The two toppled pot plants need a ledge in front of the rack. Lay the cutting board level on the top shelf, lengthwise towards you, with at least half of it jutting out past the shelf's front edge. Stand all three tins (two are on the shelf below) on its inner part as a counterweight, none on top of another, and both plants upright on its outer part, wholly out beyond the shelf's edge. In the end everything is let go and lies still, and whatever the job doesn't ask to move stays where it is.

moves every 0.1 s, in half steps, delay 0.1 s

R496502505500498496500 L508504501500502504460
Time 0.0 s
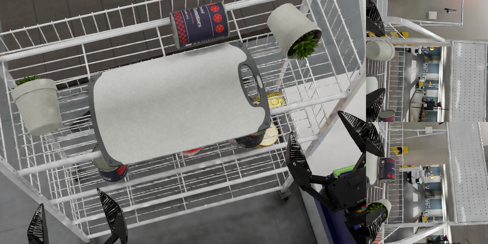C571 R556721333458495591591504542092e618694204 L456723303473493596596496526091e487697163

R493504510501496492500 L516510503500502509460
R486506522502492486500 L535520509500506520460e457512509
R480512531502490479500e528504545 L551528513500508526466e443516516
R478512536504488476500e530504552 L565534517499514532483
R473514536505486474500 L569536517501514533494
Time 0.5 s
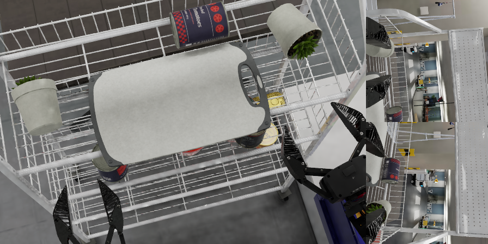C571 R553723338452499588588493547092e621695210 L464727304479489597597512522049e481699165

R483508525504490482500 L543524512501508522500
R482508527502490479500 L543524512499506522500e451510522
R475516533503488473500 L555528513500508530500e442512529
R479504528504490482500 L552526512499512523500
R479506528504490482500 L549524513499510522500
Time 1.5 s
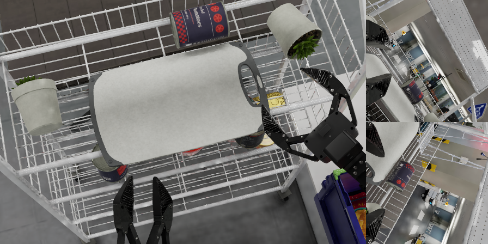C571 R543731352440517578568460562092e626696230 L488740309500483599583555509046e468704178

R481504529504490480500 L543524512499508522500
R477516533504486476500 L555530513502510531500e490508533
R481508529504490482500 L544522510501506522500e485506529
R483508530502492479500 L546520515500508524500
R475518533502488475500 L558526521499510532500
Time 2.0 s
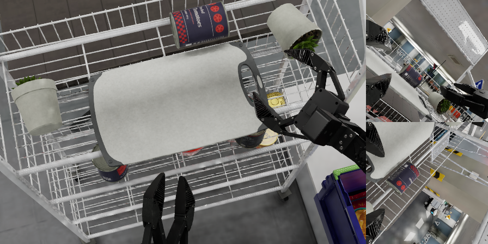C571 R538733359437527572553447566092e626696242 L500746312510485598569572504046e467706185

R483506530504490482500 L543518517499508522500
R483508530504490482500 L543514521502508520500
R477516533503488473500 L553522529502510531500
R483508530502492481500 L542512525501506522500e494504534
R480504531504490482500 L541510526499506522500e491504535
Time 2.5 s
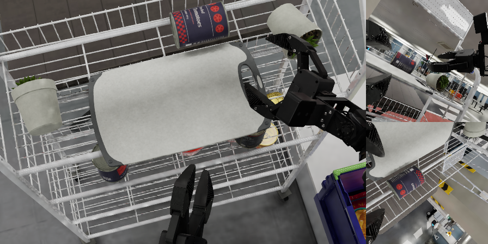C571 R532737367436538567535437569092e623695253 L512752317521488597550587500046e470708192

R479518534502488475500 L556516531500512530500
R483508530504492482500 L545508526501508522500
R480506531504490482500 L543510527501508522500
R475518533502486475500 L554520532500510530500
R480506531504492482500 L540510528501508522500
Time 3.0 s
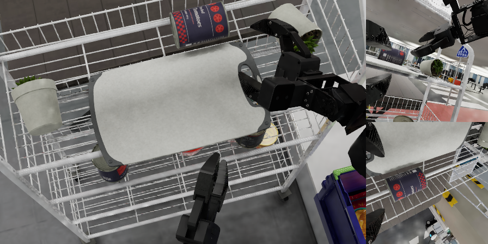C571 R528741374438549562515431570092e619693264 L523756324530494595529596497046e470708200

R479506528504492482500 L538508534502506520500e501498548
R478514525501490478500 L538514538500506524500e504496556
R479504528503492484500 L541504537502508520500
R484504521503494488500 L529502534503506514500
R487508516501494487500 L519506532500504511500
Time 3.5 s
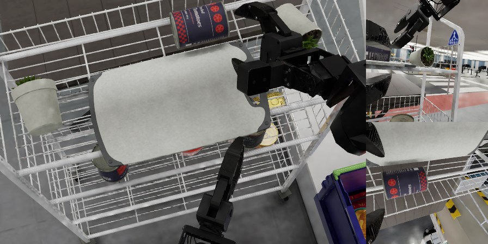C571 R524743380443557558499428569092e613691274 L532758332536500593511599496046e473708211

R487506514500494489500 L516504529500502509500
R488502512501496492500 L512502523501502507500
R492504508501496494500 L510502517499502506500e495494531
R491502505 L507502514e491494526
R495502507502498496500 L510500513502504505500
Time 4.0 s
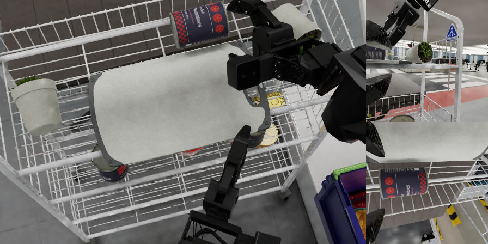C571 R522744383445561557490428569092e609689278 L535759338537502593505600496046e475707218

R493504506502498496500 L507500514
R491504505500498496500 L506500516500502504500
R493502506500498496500 L507500514
R494500504 L505500509
L504500502
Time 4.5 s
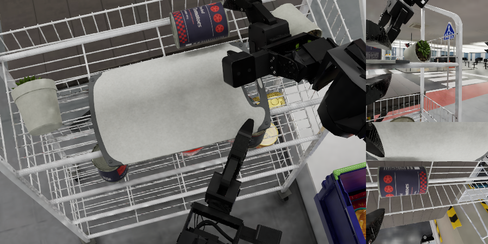C571 R521745385446563556487428568092e608688280 L537759341538503592501600496046e475706222

hold
hold
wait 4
L500500500500500500460
L500500500500500500460
L500500500500500500462
